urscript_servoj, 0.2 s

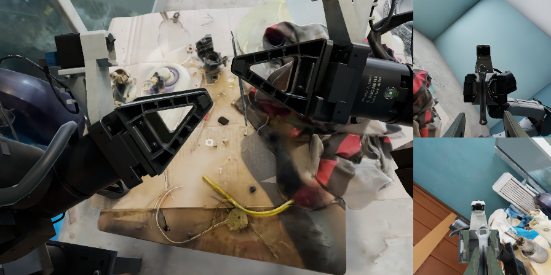R joints 34 78 42 51 -55 65, 228 6 327, 1 99 14, 60 11 -79, 9. L joints -51 49 20 42 5 -56, 193 46 313, 54 -81 23, -58 -17 79, 44. Camera 53 -3 559, 38 13 -92, 16 -98 -8
servoj([0.5864, 1.3697, 0.7283, 0.8966, -0.9570, 1.1393]) # right
rq_move(230) # right
servoj([-0.8981, 0.8607, 0.3560, 0.7381, 0.0828, -0.9754]) # left
rq_move(132) # left

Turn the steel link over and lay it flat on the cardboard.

servoj([0.5623, 1.3575, 0.7134, 0.8424, -0.9906, 1.0748]) # right
rq_move(249) # right
servoj([-0.7970, 0.7036, 0.4008, 0.4995, 0.1973, -0.9448]) # left
rq_move(129) # left
